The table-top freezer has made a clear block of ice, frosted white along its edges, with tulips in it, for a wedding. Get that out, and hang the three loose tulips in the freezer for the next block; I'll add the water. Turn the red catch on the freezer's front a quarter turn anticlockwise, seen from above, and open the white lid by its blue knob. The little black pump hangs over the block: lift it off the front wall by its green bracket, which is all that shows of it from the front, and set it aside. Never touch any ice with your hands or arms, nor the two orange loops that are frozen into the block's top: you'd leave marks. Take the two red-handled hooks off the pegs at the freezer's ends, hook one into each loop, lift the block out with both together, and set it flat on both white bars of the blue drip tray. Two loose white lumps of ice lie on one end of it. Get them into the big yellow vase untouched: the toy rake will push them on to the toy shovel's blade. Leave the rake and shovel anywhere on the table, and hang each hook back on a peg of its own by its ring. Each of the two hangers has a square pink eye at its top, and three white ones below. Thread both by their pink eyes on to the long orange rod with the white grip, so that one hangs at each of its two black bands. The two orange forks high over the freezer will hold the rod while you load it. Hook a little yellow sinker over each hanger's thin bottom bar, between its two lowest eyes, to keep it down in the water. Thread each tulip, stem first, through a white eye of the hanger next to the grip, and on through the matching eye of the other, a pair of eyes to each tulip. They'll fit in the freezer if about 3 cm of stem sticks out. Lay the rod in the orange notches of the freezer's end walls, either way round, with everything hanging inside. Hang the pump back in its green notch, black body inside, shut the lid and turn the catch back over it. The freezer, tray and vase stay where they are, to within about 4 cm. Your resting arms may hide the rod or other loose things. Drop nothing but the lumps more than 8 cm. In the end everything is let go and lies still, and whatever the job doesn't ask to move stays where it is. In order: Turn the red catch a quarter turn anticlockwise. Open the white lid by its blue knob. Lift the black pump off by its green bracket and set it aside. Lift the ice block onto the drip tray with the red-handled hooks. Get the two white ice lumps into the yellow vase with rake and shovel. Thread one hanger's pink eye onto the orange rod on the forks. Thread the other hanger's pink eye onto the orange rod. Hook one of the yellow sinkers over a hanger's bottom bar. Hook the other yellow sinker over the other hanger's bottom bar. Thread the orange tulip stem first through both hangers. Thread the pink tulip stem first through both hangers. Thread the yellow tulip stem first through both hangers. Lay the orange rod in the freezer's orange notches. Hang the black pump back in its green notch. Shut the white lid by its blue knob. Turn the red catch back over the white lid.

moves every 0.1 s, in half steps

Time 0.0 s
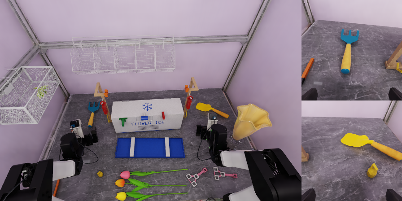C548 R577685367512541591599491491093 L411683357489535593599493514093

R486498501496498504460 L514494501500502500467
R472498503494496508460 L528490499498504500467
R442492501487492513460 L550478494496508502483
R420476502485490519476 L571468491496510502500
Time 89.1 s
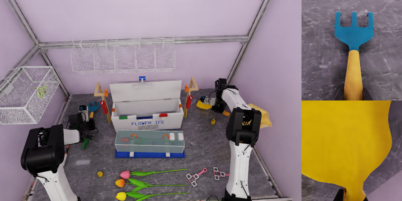C548 R605698400527594522550467580020 L404698385492558581600500510023

R462414450506522504490 L494362498506504504490
R453416438510528504490 L495370490504504504490
R441422431512530505490 L495392478500504504490
R456438454512522503490 L495432478496504504490
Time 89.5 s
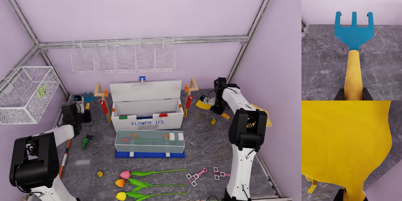C548 R599689390525595519561469573020 L404679385492554584600501509023

R462448454514526503490 L493432472496504504490
R467458444514528503490 L494422470498506504490
R462460426514532503490 L494402466500506504490
R466454450516526501490 L495404474504506504490
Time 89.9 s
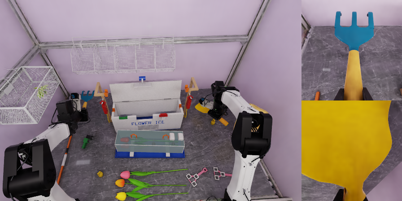C548 R593687379525596515571471565020 L403671382491556583600503508023

R470452456520526499490 L497402470506506504490
R473460449520530499490 L502410462504508504490
R470470426516532501490 L502408452502508504490
R475468447516526499490 L500416462502506504490
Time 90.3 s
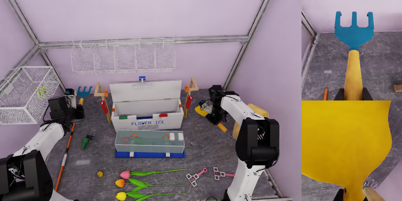C548 R588685369526595515579470554020 L402660378492554584600504507023

R474468451518526499490 L504410458504506504490
R475474445518528499490 L506414450502506504490
R468482426514532501490 L507412440502508504490
R475478447514526501490 L504422450502506504490
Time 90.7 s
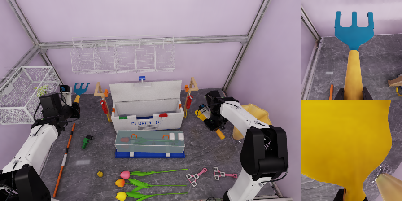C548 R584684358526595515585470542020 L403649372492553584600506506023

R475476449514526501490 L507420446504506504490
R475482439512530501490 L511424440502508504490
R468486422510532500490 L513420431502508504490
R475484441510526499490 L511428442504506504490
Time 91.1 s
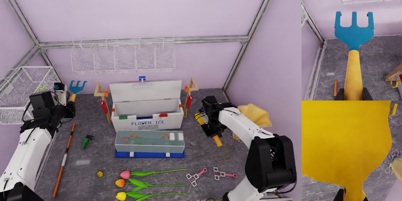C548 R578683349526595514591471530020 L404639365492552585600508505023

R477482441510528499490 L515428439504506504490
R477486435510532499490 L517434433502508504490
R472488417508536498490 L518432423502508506490
R481486433508528498490 L515440437502506504490
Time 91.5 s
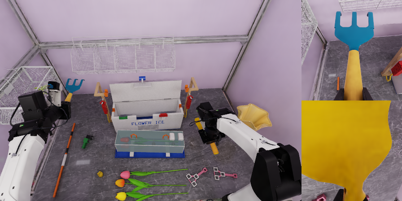C548 R573682339526596512594472518020 L405630357492550586599510504023

R487486433508532496490 L519438439504508506490
R490488427508534494490 L523442441504510506490
R484490411506536494490 L525442437504510508490
R470488416508532492490 L529434439505514510490
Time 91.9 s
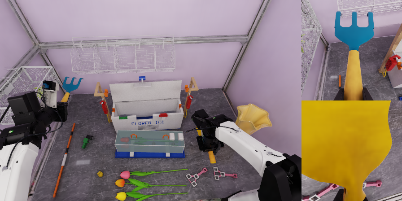C548 R569681328528596510596472504020 L408623350493549587599513501023

R458488428510530493490 L533428448509516512490
R455492442510524491490 L532436458509516512490
R458510456510520491490 L541436472511520517490
R461524470508516490490 L549430484513524523490
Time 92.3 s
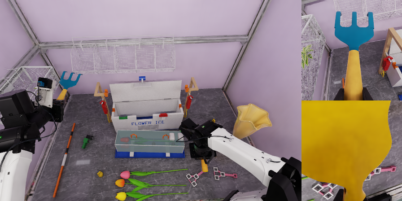C548 R559681319529595511596471496020 L411613346494544590598519497023

R473530483506512490490 L556420505517530527490
R480530495506510490490 L555418521521530529490
R490522501508506494490 L541440522515524525490
R498510506508504494490 L541448530517522525490
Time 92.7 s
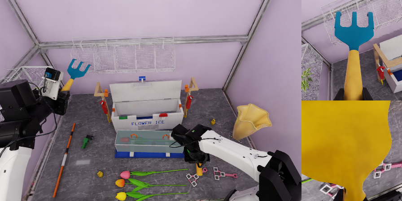C548 R554686317531595509595470491020 L419604350502537593594531485023

R504504504508502494490 L544438534521522527490
R506502504506500494490 L542430532525522525490
R506502502504498494490 L546420532529522525490
R506502502504496494490 L548418532531520526490
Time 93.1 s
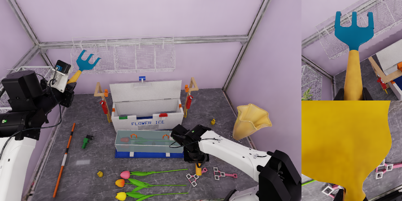C548 R554686318531594510595470490020 L425598357509531595588542478023

R506500502504496494490 L549422528529520525490
R506500502504498494490 L553420529531520526490
R504498502 L553420529531518526490
L553424525531518524490
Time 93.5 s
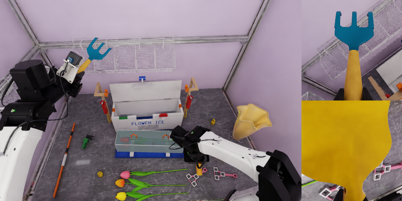C548 R555686318533593512594468490020 L435589364517521596580554473023

L557422523533518524490
L559422521533518524490
L559422519533516522490
L561422515535516522490
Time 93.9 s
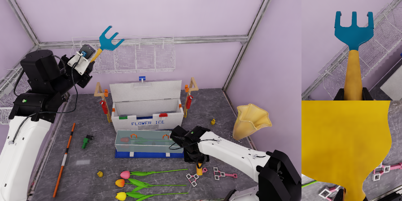C548 R555686318534593512594467490020 L444582368525513596572564473023

L563424513535516520490
L562424511535514520490
L568428509535516520490
L572432508533516522490
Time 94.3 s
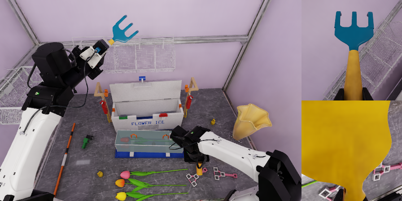C548 R555686318534593512594467490020 L456574372535502594562575475023

L556444503527512517490
L558460505523512517490
L560476505519514519490
L564500505511516521490
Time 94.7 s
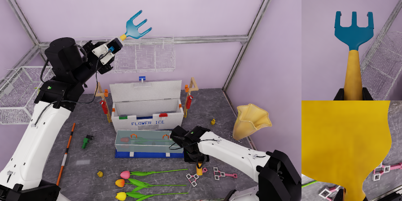C548 R555686318534593512594467490020 L467571375542498591553581477023

L564520507503518522490
L546546502491516524490
L536562500481518523490
L526558493481514519490
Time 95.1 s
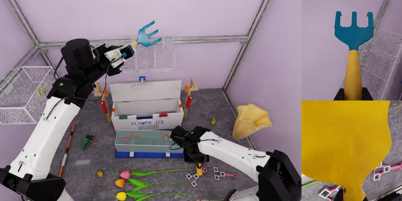C548 R555686318534593512594467490020 L474579378547506588543585470023

L523568487475516517490
L521578483471516515490
L519578481469516514490
L519592481465518514490
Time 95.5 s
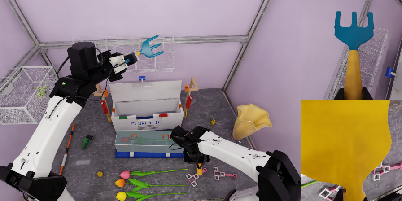C548 R555686318534593512594467490020 L476588377551519584536583459023

L519606477459518516490
L515598477463518514490
L514602469461518514490
L512606465457518514490
